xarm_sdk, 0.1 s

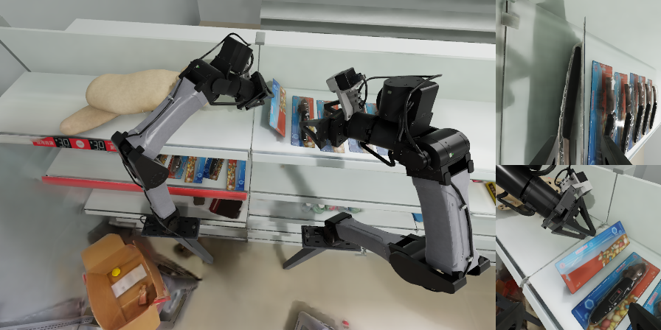R 187 -144 450, 63 65 -43, 71 -70 -1, 91. L 332 -22 367, 43 -65 -63, 2 -69 72, 37. Camera -195 4 842, 51 3 -86, 7 -100 1
right.set_servo_cartesian([186.7, -143.5, 450.0, -178.3, -64.7, 43.7])
right.set_gripper_position(840)
left.set_servo_cartesian([331.9, -22.3, 366.6, 131.2, -16.5, 19.4])
left.set_gripper_position(343)

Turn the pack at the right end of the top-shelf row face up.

right.set_gripper_position(848)
left.set_servo_cartesian([339.5, -34.1, 359.7, 130.4, -17.4, 19.5])
left.set_gripper_position(330)
